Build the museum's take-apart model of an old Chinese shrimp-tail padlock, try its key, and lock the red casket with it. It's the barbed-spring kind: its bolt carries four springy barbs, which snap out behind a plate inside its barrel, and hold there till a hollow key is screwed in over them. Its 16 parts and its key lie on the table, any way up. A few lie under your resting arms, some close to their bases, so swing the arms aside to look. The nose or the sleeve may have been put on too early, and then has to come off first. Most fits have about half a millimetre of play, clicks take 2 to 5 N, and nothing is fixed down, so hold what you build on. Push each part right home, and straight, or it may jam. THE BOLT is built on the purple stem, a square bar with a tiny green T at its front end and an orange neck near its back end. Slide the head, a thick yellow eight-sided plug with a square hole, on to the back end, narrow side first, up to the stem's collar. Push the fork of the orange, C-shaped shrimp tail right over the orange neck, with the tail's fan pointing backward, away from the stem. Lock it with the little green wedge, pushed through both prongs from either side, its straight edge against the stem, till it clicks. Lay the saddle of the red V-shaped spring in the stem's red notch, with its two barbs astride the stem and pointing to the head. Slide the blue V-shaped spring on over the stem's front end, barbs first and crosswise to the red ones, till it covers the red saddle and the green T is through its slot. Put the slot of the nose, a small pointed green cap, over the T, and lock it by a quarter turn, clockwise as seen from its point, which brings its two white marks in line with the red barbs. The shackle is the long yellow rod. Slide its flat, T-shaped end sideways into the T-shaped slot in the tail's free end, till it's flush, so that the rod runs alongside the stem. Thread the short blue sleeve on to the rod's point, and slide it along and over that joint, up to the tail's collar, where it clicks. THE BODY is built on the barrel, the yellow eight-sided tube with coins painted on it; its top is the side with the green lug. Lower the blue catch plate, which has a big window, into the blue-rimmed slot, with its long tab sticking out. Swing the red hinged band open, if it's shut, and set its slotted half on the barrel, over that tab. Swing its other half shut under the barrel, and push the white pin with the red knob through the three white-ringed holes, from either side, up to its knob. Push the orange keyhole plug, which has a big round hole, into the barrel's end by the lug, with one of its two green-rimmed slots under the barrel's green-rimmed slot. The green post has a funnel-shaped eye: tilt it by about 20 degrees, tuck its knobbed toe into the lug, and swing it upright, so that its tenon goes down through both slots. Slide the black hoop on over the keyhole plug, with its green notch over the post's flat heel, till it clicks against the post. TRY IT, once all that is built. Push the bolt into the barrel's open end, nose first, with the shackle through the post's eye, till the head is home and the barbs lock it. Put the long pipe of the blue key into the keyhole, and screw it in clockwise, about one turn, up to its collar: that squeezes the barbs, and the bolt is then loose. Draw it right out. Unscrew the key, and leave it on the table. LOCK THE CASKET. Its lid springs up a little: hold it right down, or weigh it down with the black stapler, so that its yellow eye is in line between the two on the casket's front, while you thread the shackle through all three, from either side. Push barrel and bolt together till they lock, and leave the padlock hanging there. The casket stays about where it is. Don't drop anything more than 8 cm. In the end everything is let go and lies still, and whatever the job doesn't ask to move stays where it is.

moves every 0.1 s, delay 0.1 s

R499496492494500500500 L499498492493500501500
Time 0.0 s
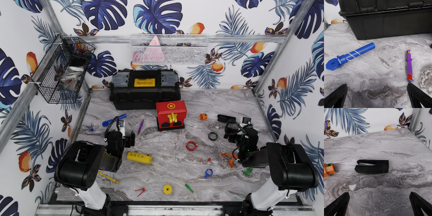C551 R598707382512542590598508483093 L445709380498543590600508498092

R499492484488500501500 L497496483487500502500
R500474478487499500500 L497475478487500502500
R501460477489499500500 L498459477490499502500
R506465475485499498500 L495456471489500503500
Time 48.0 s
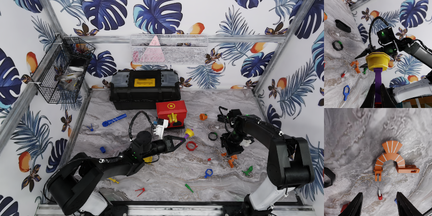C551 R578713350490599496523498403052 L522673347594510532522409465008

hold
R500500501501500500474
R500500501501500500474
R500500501501500500486
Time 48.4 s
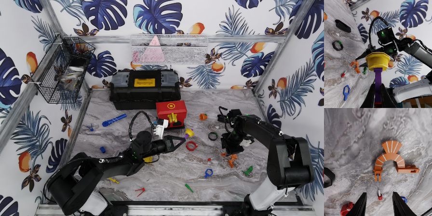C551 R578713350490599496523498403034 L522673347594510532522409465008

hold
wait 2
R499506501
R499513501
R499518501
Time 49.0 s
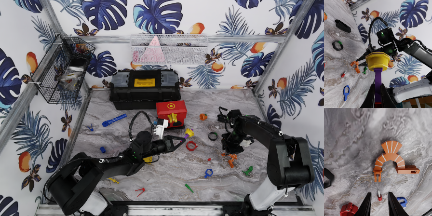C551 R578714350490599496523498403027 L522673347594510532522409465008

R498519503
R498515504
R498512505
R498510504
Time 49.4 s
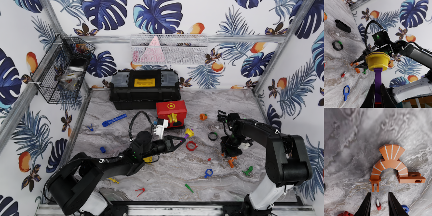C551 R578719349490599495522497403027 L522673347594510532522409465008

R498510504
R498510503
R497510502
R497511501
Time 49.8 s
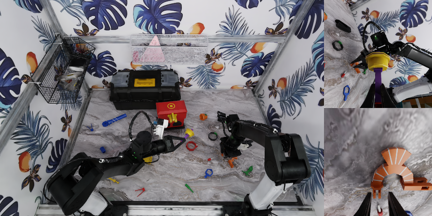C551 R578722350490599496522498403027 L522673347594510532522409465008

R498508502
R498505502
R498502502
R498501501
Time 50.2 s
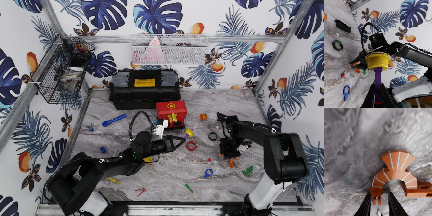C551 R578724350490599496522498402027 L522673347594510532522409465008

R498501501
R498501500
R498501500
hold
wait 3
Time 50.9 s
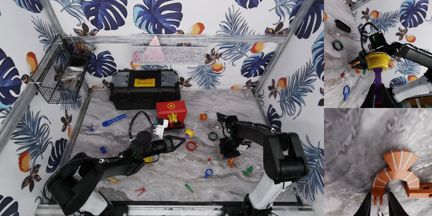C551 R577724350490599497522499402027 L522673347594510532522409465008

hold
R500500500500501500474
R500500500500501500474
R500500500500500500490
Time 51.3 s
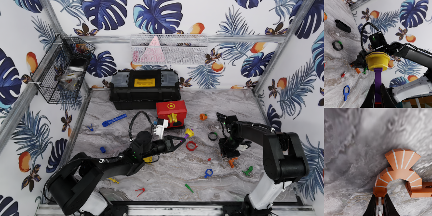C551 R577724350490599497522499402011 L522673347594510532522409465008

R500500500500500500490
R500500500500500500490
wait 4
R500484504502499499490 L502510502512497506493
R500467509505499498490 L504520503524494512493
R482455525517493497490 L506536498529495517493
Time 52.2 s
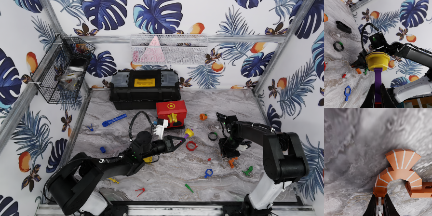C551 R577723350491599496522498402011 L522675347594511534524411462008

R464447541530487497490 L508545494529497520493
R446449541536483498490 L506543492527499519493
R439452539537483500490 L505537491526500517493
R439452533536485503490 L503531489522501514493
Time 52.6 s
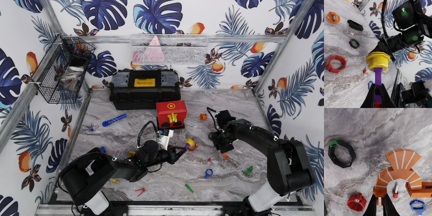C551 R565711357492598518538519410011 L524691343590523537541428445008

R439451527535487506490 L502530488517502512493
R440447519534488509490 L502516493512501507493
R439443515534489511490 L501505499508500503493
R441440508532490513490 L501495503507500500493
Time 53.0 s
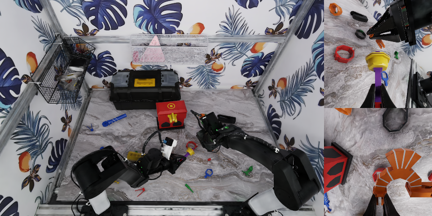C551 R544701361483589543553545428011 L524701338588530537548441435008

R443439503530491515490 L502494503505500499493
R450440498527492516490 L502495502504500499493
R455441496524493516490 L502495502504500499493
R466452490520494515490 L502496502503500499493
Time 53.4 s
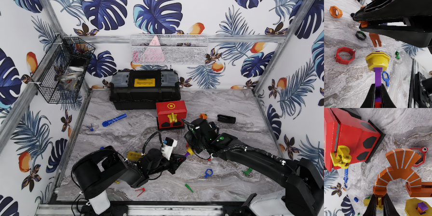C551 R526688358467574559555566449011 L524701339587530539548443434008

R474463486517494514490 L501497501
R486473491512497511490
R492476500509499508490
R494475507508501508490
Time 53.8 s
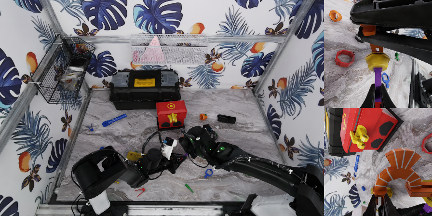C551 R519683352457565563554574460011 L524700339588528539548444432008

R495477506507500507490
R495478506507500507490
R496479505506500506490
R497482504505500505490
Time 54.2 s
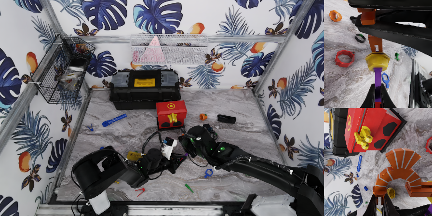C551 R519681353456562565551577462011 L524700339588528539548444432008

R498488503504500503490
R499493502
R499497501
hold
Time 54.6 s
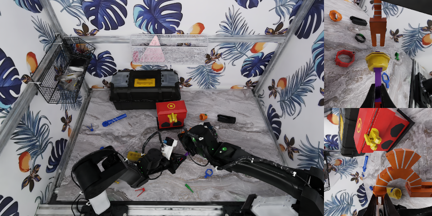C551 R518678354454557568548580465011 L524700339588528539548444432008

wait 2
R503503499500499500490
R505506498500499501490
R507509497
R505509497
R502507498
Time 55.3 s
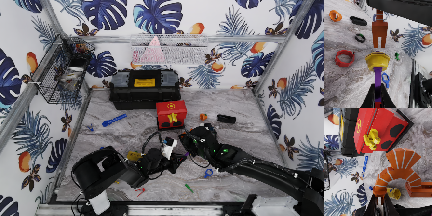C551 R519679353454557568548581466011 L524700339588528539548444432009

R502505499
R502507498
R502509496499498501490
R502509496
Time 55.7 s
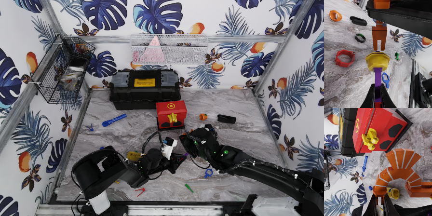C551 R519680352453556568548581466011 L524700339588528539548444432009

R501509495
R500506497
R500504498
R500503499
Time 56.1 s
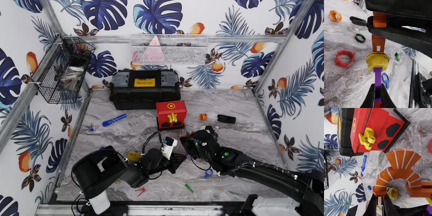C551 R520681352453556568548581466011 L525700339588528539548444432009

R500503499
R501504499
R501504499
R500504498
R499503498
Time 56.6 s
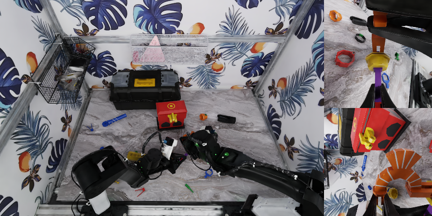C551 R520681352453556568548581467011 L525700339588528539548444432009

R500502498
R500502499
R500502499
R500502499
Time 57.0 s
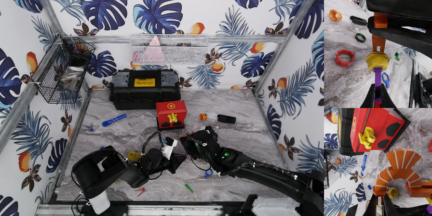C551 R520682351452556568548581467011 L524700339588528539548444432009

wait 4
R501503500
R502504500500500501490
R503504500
R502502500
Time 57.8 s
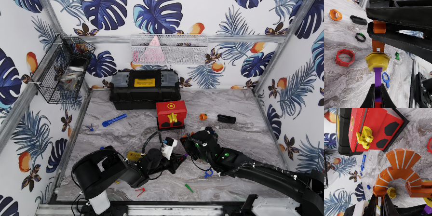C551 R521683351452557567548581466011 L524700339588529539548444432009

R501499501
R501500501
hold
hold
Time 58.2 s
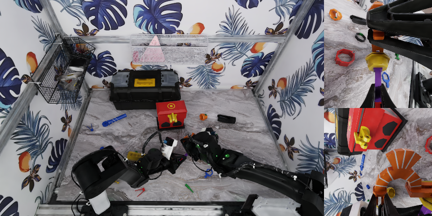C551 R521684351452556567548581466011 L524700339588529539548444433009

R500498501
R500498501
R500498501
R500498501
R500498501
R500498501
R500498501
R500498501
R500498501
hold
R500500500
R500501499
R501502499
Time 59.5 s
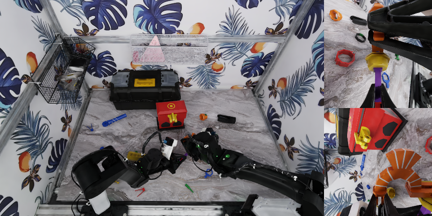C551 R521684351451556567547582466011 L524700339588528539548444432009

R501503498
R502505498
R502506498499499499490
R503508497
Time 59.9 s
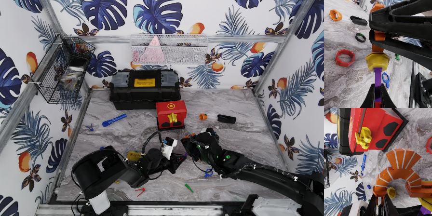C551 R521684351451554568546582467011 L524700339588528539548444432009

R504510496
R505511496
R505512496
R504510497
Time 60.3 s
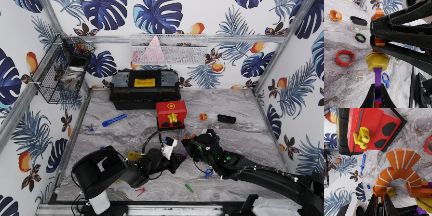C551 R522685350451554568546582467011 L524700339588528539548444432009

R504509497
R504509497
R504509497
R503507497
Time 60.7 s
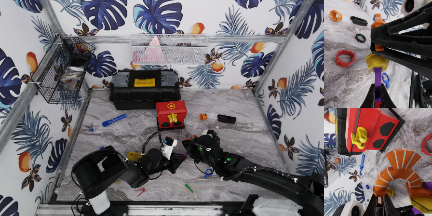C551 R523687350451555568546582467011 L524700339587528539548444432009

R502506498
R502505498
R501505498
R501505498
R501504498
R501504499
R501504499
R501504499
R501504499
R501503499
R501503499
R501503499
R501503499
